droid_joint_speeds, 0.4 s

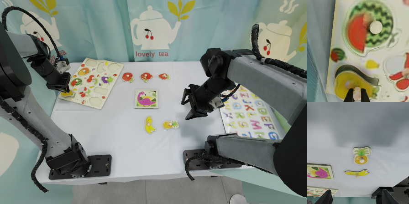R joints 4 67 44 -66 -24 90, 160 -147 99, -3 41 -91, -100 -8 0, 62. L joints 22 107 69 -48 4 27, 323 352 35, 9 -3 -100, -8 -100 2, 11. Camera -104 3 580, 54 -6 -84, -6 -100 3

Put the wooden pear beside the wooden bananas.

[0.00, 0.00, 0.00, 0.00, 0.00, 0.01, 0.33, 0.00, 0.00, 0.00, 0.00, 0.00, -0.02, 1.00]
